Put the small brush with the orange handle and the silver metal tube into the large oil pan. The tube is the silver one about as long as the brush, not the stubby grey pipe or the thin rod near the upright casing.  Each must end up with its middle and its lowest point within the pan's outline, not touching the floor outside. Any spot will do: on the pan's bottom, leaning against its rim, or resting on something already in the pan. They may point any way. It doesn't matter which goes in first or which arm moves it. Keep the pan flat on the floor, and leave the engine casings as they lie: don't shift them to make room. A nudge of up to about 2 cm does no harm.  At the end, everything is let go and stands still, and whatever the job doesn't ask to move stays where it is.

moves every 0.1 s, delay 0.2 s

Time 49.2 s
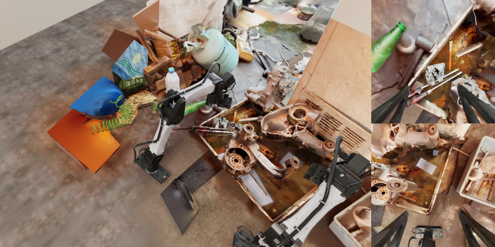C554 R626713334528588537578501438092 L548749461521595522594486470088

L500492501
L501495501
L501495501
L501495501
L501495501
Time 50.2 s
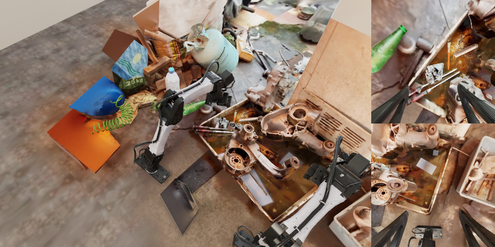C554 R626713334528588537578501438092 L547746462523595523594485470088

L501495501
L501495501
L501495501
L501496501
L501495501
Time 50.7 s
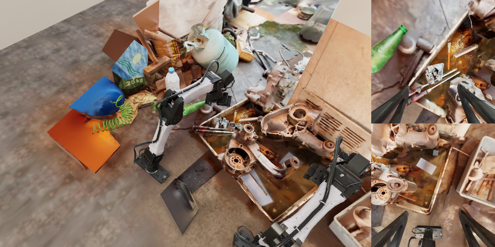C554 R626713334528588537578501438092 L547746462523595523594485470088

L501496501
L501496501
L501496501
L501495501
L501496501
L501496501
L501496501
done
